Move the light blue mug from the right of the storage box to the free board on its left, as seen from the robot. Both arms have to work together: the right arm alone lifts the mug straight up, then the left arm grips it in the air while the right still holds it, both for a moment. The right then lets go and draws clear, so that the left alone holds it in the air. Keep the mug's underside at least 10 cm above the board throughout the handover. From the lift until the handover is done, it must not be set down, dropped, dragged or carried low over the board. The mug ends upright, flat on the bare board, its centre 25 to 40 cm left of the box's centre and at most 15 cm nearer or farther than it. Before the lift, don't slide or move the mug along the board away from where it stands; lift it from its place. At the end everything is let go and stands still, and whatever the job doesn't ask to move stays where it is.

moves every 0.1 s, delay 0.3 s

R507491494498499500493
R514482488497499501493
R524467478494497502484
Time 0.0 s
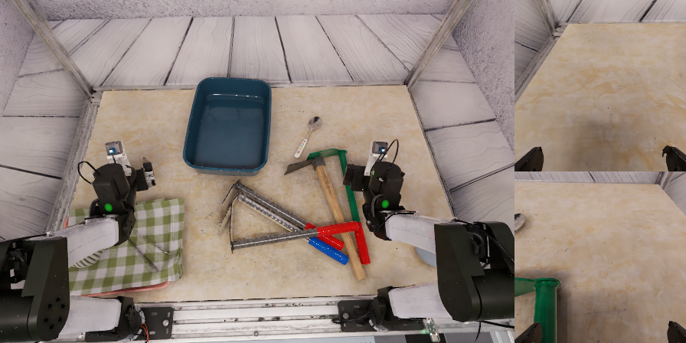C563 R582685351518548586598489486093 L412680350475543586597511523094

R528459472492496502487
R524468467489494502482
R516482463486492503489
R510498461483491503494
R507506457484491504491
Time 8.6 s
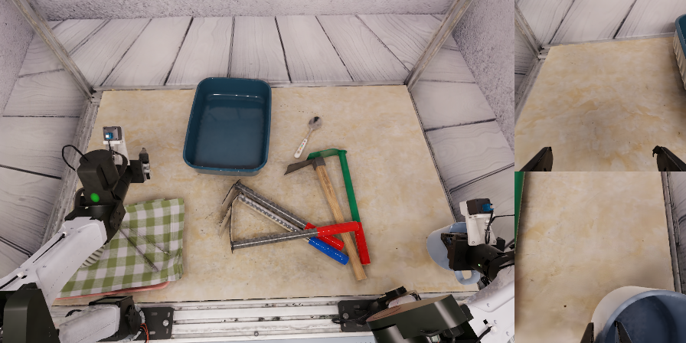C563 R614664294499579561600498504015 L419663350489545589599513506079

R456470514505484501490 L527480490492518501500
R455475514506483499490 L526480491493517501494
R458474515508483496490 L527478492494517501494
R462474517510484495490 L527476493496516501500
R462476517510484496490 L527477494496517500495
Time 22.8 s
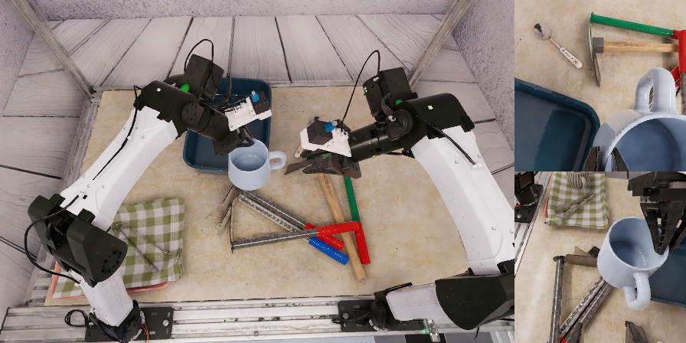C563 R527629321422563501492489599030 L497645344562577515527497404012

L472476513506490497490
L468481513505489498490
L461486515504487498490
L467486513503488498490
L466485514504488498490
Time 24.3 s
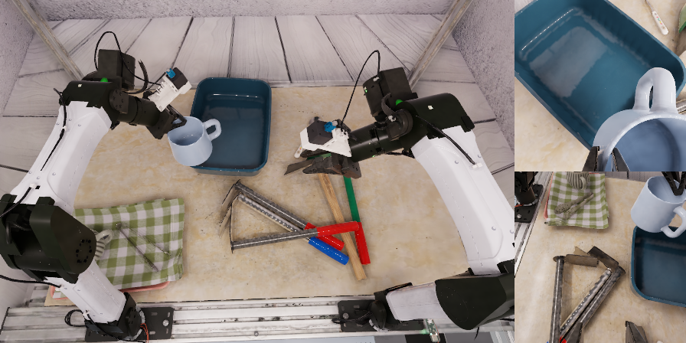C563 R527629321422563501492489599031 L454648362552576539564495424012

L467491520503488500490
L465492523503488501490
L464494523503487501490
L459494525503486500490
L466494521502488500490
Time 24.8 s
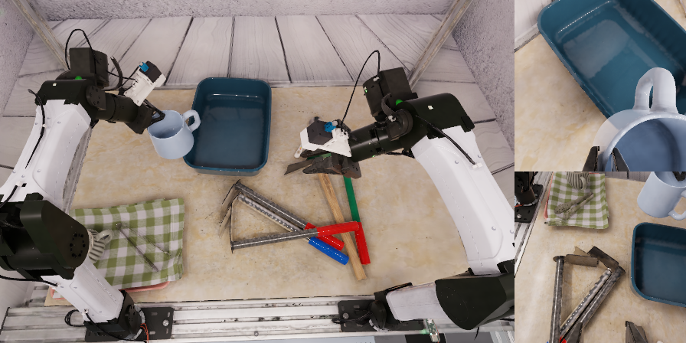C563 R527629321422563501492489599031 L441648367546576546574496433012

L463493522503487501490
L463493523503487501490
L458493525503485501490
L465493521503488501490
L462494521502487501490
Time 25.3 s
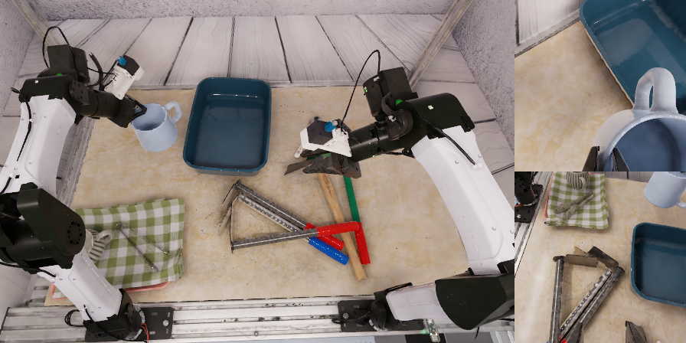C563 R527629321422563501492489599031 L428650373539576551583495444012

L461494521502486501490
L457494524502485501490
L465495517502487501490
L464500516501487501490
L464504517501487501490
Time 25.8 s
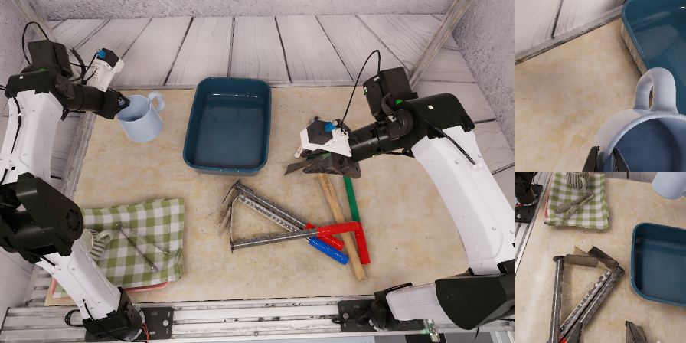C563 R526629321422563501492489599031 L415650380532576557589496455012

L460507522502486501490
L460516521502486501490
L463523519503487502490
L469523517503489502490
L480530513503492502490
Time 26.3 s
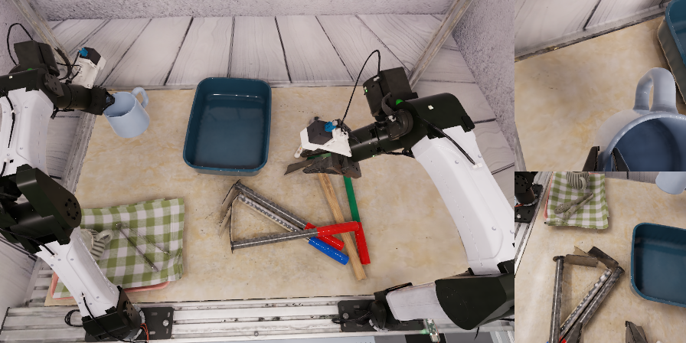C563 R526629321422563501492489599031 L402655384525577559595494468012

L487534511503495502490
L490534509503496502490
L490520510505496502490
L490512512506496503490
L490508512506496503490
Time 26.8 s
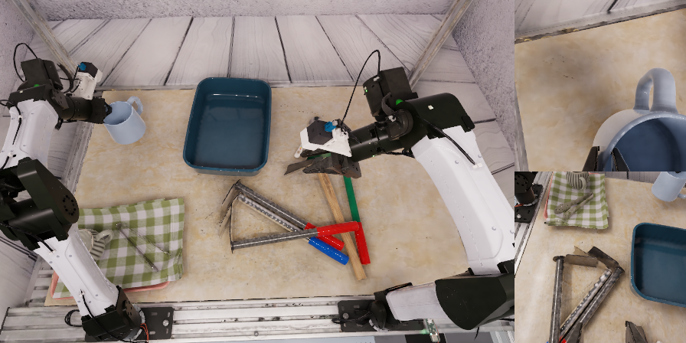C563 R526629321422563501492489599031 L395669386520578559597494476012

L490508510505497502490
L491509509504497502490
L491509508504497502490
L492507507503497502490
L492506506503497501490
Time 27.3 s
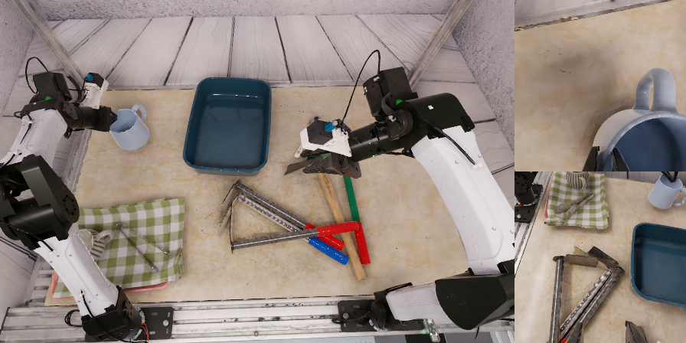C563 R526629321422563501492489599031 L395677387519577560597495476012

L491505507503497501490
L492506506503497501490
L492507506502497501490
L492506505502497501490
L492502505502497501490
